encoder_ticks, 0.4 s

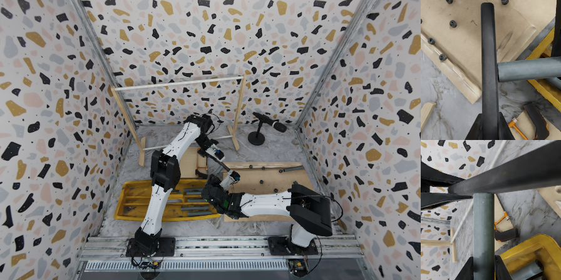R joints 69 100 53 7 50 94, 267 36 138, 90 18 -41, -25 -55 -79, 19. L joints -27 135 132 -87 34 115, 361 21 159, -25 -51 -82, -66 71 -24, 14. Camera -125 66 894, 64 -2 -77, -1 -100 1
2832,3183,2650,2123,2618,3120,19,1739,3581,3547,1053,2440,3358,14

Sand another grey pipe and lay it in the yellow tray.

2836,3185,2651,2127,2621,3124,0,1709,3571,3526,1033,2436,3363,0
